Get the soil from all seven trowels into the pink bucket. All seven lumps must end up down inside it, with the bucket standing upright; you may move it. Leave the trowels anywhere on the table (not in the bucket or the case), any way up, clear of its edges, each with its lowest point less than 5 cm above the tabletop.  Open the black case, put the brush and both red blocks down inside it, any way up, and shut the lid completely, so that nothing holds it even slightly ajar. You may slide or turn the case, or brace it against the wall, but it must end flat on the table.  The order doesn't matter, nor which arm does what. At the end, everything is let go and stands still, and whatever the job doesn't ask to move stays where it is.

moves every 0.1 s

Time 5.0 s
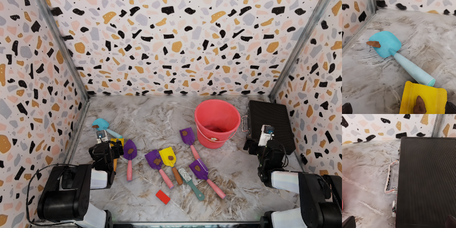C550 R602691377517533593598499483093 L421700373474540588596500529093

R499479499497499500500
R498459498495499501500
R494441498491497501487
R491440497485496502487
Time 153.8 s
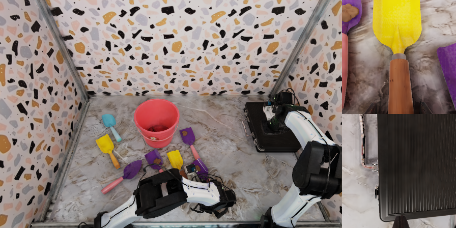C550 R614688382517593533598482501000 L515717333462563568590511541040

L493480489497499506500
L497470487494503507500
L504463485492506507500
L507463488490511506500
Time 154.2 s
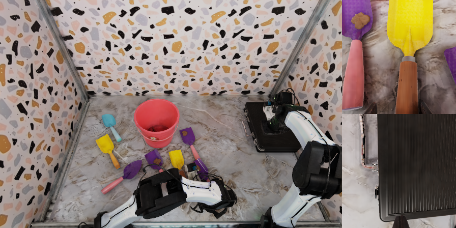C550 R614688382517593533598482501000 L513713331457563565590522539040

L510462489488515505500
L506465493486517505505
L504469495485519506505
L501475496484520508505
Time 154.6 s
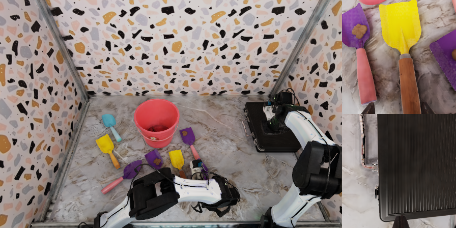C550 R614688382517593533598482501000 L514706329461568562592534520045

L497481497484520509500
L496485499484520509500
L497486500484520508500
L499485500485521506506
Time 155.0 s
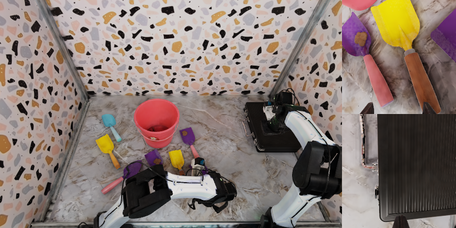C550 R614688382517593533598482501000 L511705329461572558588548499046

L500485500485521505506
L501486500485522505505
L502487500486522505500
L502488500486523505500
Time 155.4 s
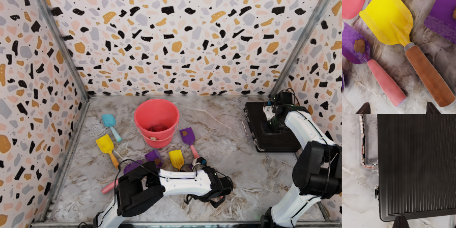C550 R614688382517593533598482501000 L508703330463577552577557471054

L502489500487523504500
L502488500487523504500
L503488501487523503500
L504488501487523503500
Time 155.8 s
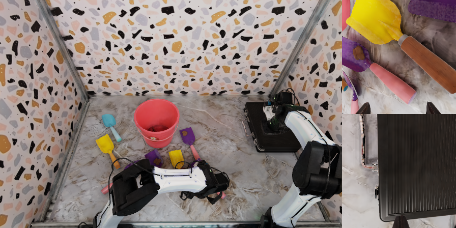C550 R614688382517593533598482501000 L506703330464580548563559449054

L503489501487523502500
L503489501488523502500
L504489500488524502500
L505488500489524501500
